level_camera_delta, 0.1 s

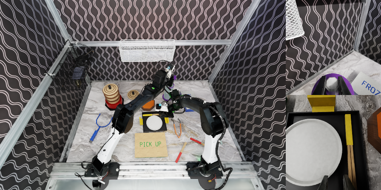R 124 833 470, -63 77 -5, -5 2 100, 22. L 198 615 671, 62 17 76, 78 0 -63, 18. Camera 879, -1 78 62, 100 1 0

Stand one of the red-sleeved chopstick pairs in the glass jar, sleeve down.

R516474478502505499501 L500500500500500500496
